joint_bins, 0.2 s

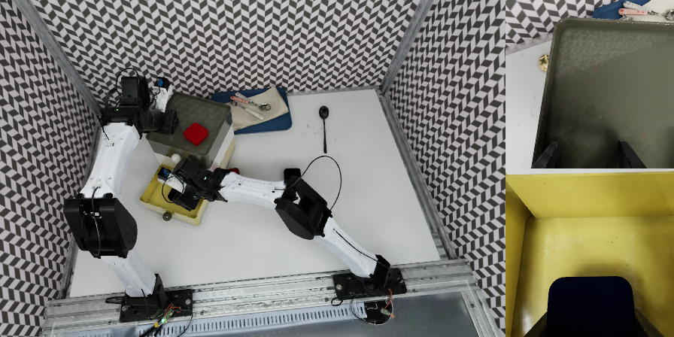R joints 57 142 117 -24 -5 -6, 324 238 37, 26 59 -76, 91 -41 -1, 57. L joints -6 105 102 -48 9 13, 484 239 221, 59 -21 -78, -35 -94 -1, 43. Camera -116 29 942, 49 -3 -87, -9 -100 -2

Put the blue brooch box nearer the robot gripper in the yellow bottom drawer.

128 130 126 132 128 128 44 128 128 128 128 128 128 119
